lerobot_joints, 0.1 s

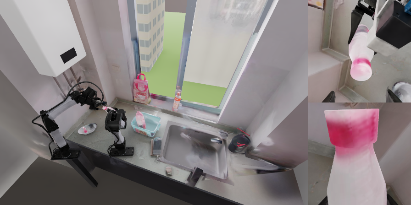R joints -2 85 17 64 -49 -32, 332 -113 180, 68 73 -4, 65 -57 50, 58. L joints -48 96 106 -69 -5 56, 284 -60 295, 42 -33 -84, -87 12 -48, 56. Camera -594 -474 1165, 72 -4 -70, -5 -100 0
{"right_j1.pos": -2.0, "right_j2.pos": 85.0, "right_j3.pos": 16.7, "right_j4.pos": 64.3, "right_j5.pos": -48.8, "right_j6.pos": -32.5, "right_grip.pos": 64, "left_j1.pos": -47.5, "left_j2.pos": 96.0, "left_j3.pos": 106.3, "left_j4.pos": -68.7, "left_j5.pos": -4.5, "left_j6.pos": 55.9, "left_grip.pos": 61}

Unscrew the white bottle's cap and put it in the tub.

{"right_j1.pos": -1.9, "right_j2.pos": 84.7, "right_j3.pos": 17.7, "right_j4.pos": 63.9, "right_j5.pos": -48.4, "right_j6.pos": -32.5, "right_grip.pos": 20, "left_j1.pos": -47.3, "left_j2.pos": 96.3, "left_j3.pos": 106.3, "left_j4.pos": -68.6, "left_j5.pos": -4.3, "left_j6.pos": 56.2, "left_grip.pos": 61}
